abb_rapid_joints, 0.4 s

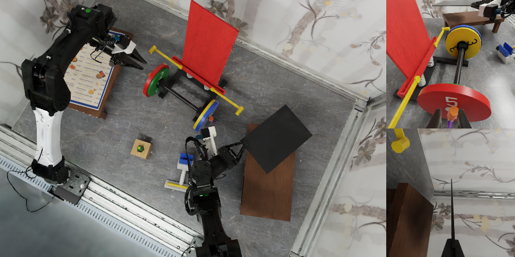R joints 39 94 30 54 61 -79, 366 -202 164, 91 -40 -11, 10 -5 99, 3. L joints 7 140 123 -88 71 105, 452 208 156, 1 -94 -34, -100 -2 2, 20. Camera 203 -118 1022, 16 9 -98, 46 -89 -1
T_ROB_R: MoveAbsJ [38.6,94.0,30.4,53.8,61.1,-79.0], vmax, fine, tool0;
T_ROB_R: g_MoveTo 3.3;
T_ROB_L: MoveAbsJ [6.8,140.4,122.9,-87.9,70.7,105.2], vmax, fine, tool0;
T_ROB_L: g_MoveTo 19.5;

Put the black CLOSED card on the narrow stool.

T_ROB_R: MoveAbsJ [39.6,100.5,28.7,65.4,68.3,-80.6], vmax, fine, tool0;
T_ROB_R: g_MoveTo 0.0;
T_ROB_L: g_MoveTo 20.1;
